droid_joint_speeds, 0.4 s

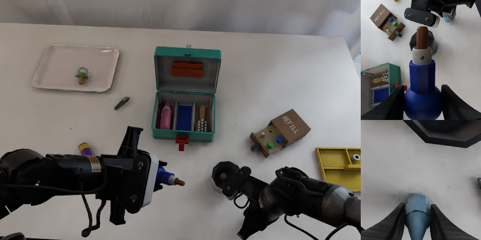R joints 36 85 -28 1 37 -6, 134 -171 26, -1 -1 -100, 74 -68 0, 26. L joints -46 58 -38 -34 36 86, 162 60 210, 27 -65 -71, -88 14 -46, 37. Camera 6 10 693, 50 2 -87, 5 -100 1

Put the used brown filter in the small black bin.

[0.00, 0.00, 0.00, -0.01, 0.00, 0.00, 0.55, 0.00, 0.00, 0.00, 0.00, 0.00, 0.00, 1.00]
